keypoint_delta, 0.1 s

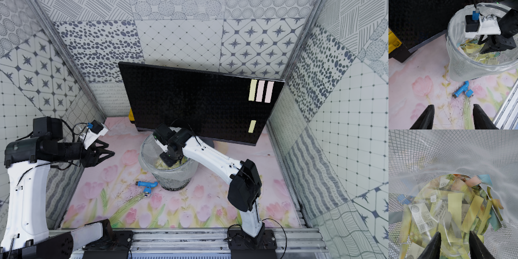R -117 695 398, -25 93 26, 71 -1 70, 34. L -332 544 350, 54 69 48, 67 -1 -74, 45. Camera 888, -1 77 63, 100 2 0

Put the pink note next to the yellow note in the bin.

R502490498493498499500499505 L500500500503499497497500503
